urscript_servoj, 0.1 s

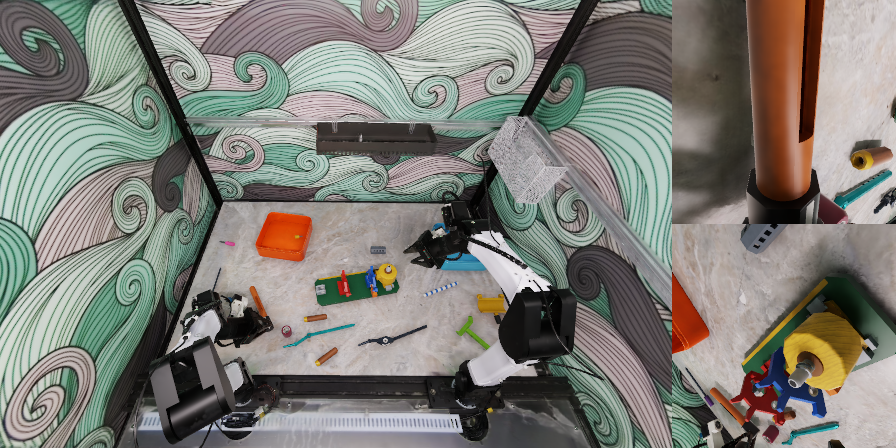R joints 6 93 76 -54 -33 50, 344 -180 172, 23 57 -79, -55 -59 -59, 37. L joints 28 68 22 -45 42 -5, 170 267 34, 31 -59 -74, 43 -61 67, 25. Camera -135 54 887, 65 0 -76, 1 -100 1
servoj([0.1000, 1.6222, 1.3313, -0.9475, -0.5788, 0.8711]) # right
rq_move(156) # right
servoj([0.4962, 1.1798, 0.3904, -0.7898, 0.7323, -0.0943]) # left
rq_move(186) # left

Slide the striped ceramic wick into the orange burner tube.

servoj([0.1780, 1.5282, 1.2357, -0.8951, -0.3295, 1.0226]) # right
rq_move(158) # right
servoj([0.5015, 1.1486, 0.4243, -0.8589, 0.7643, -0.0864]) # left
rq_move(255) # left
